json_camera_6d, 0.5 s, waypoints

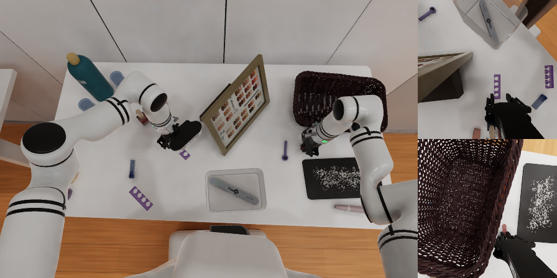R 334 30 863, 3 30 95, 15 94 -30, 12. L -120 5 836, 3 31 95, -72 67 -20, 42. Camera 850, -3 -31 -95
{"right": {"position": [0.334, 0.030, 0.863], "rotation": [0.987, -0.158, 0.014, 0.155, 0.941, -0.300], "gripper": 0.012}, "left": {"position": [-0.120, 0.005, 0.836], "rotation": [0.696, 0.674, -0.246, -0.717, 0.668, -0.198], "gripper": 0.042}}

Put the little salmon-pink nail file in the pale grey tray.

{"right": {"position": [0.333, 0.027, 0.844], "rotation": [0.987, -0.162, 0.010, 0.157, 0.939, -0.306], "gripper": 0.000}, "left": {"position": [-0.120, 0.005, 0.836], "rotation": [0.697, 0.674, -0.246, -0.717, 0.669, -0.198], "gripper": 0.043}}
